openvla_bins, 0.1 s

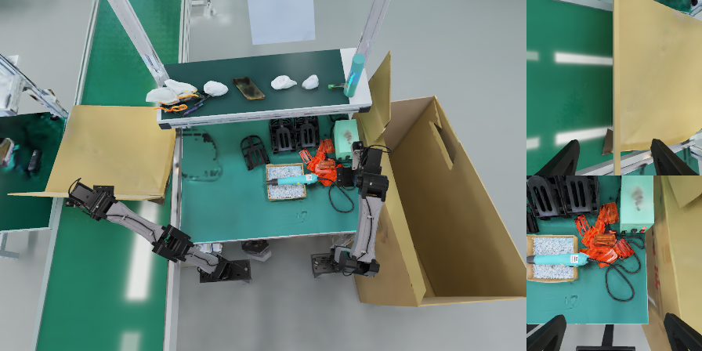R 314 -8 1181, 0 -13 99, 100 -6 -1, 92. L -598 92 1256, -41 -3 91, 4 -100 -2, 69. Camera 1437, -5 -34 -94

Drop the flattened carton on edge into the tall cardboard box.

128 128 128 128 128 128 255 126 128 129 128 128 128 190
